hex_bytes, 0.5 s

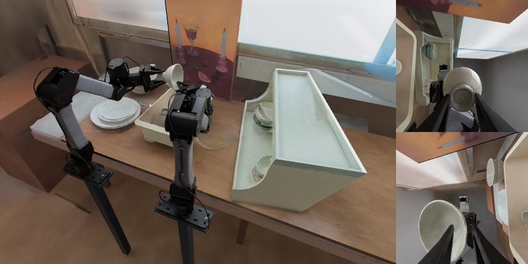R -88 583 916, -62 -16 77, -22 97 2, 34. L -155 546 944, 99 -9 6, -10 -99 7, 46. Camera 850, -1 68 73, 100 1 0

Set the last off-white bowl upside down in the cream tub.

84078D5916968117372E38C37A57FC9967F28B4FFF
